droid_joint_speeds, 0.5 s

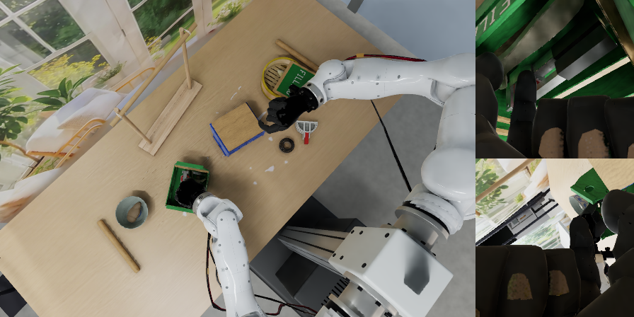R joints -40 -21 7 -93 -86 -2 -58, 418 -162 210, 29 43 -86, -17 -85 -49, 18, tips -2 -138 175, 3 -176 180, 3 -140 115, 13 -136 104, 23 -130 90. L joints 81 -67 -53 -95 80 32 -38, 468 133 46, 2 -36 -93, 88 45 -16, 15, tips -22 139 180, -21 175 183, -9 137 114, 2 136 103, 13 133 91. Camera 287 129 1130, 12 -16 -98, -75 -66 1

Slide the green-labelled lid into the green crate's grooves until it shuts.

[-0.21, 0.07, 0.01, 0.05, 0.50, 0.09, -0.15, 0.79, 0.000, 0.000, 0.000, 0.000, 0.000, 0.000, 0.000, 0.000, 0.000, 0.000, 0.000, 0.000, 0.000, 0.000, 0.000, -0.07, 0.08, -0.02, -0.27, 0.06, 0.02, -0.31, 0.81, 0.000, 0.000, 0.000, 0.000, 0.000, 0.000, 0.000, 0.000, 0.000, 0.000, 0.000, 0.000, 0.000, 0.000, 0.000]
